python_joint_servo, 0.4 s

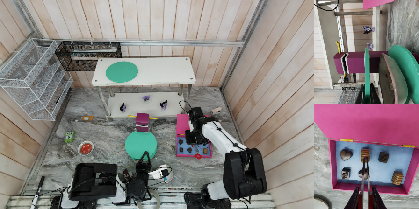R joints 9 83 55 -51 2 8, 270 -265 87, 16 0 -99, 2 -100 0, 20. L joints -85 121 34 86 -76 90, 192 -23 113, 99 -16 0, 0 2 -100, 6. Camera -118 -57 882, 63 -2 -78, -2 -100 1
right.servo_j([0.161, 1.454, 0.952, -0.893, 0.036, 0.137])
right.gripper.move(0.020)
left.servo_j([-1.477, 2.106, 0.588, 1.500, -1.323, 1.574])
left.gripper.move(0.006)

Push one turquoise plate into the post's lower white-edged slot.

right.gripper.move(0.013)
left.servo_j([-1.435, 2.112, 0.589, 1.509, -1.266, 1.578])
left.gripper.move(0.000)
